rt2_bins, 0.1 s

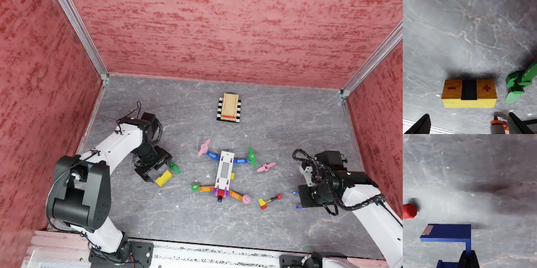R 209 -297 60, 4 -1 -100, 14 -99 1, 3. L 262 216 55, -22 -26 -94, 78 -63 -1, 75. Camera 25 54 827, 47 3 -88, 8 -100 1

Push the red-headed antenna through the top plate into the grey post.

0 126 124 121 128 132 126 255 128 128 128 128 128 128 54
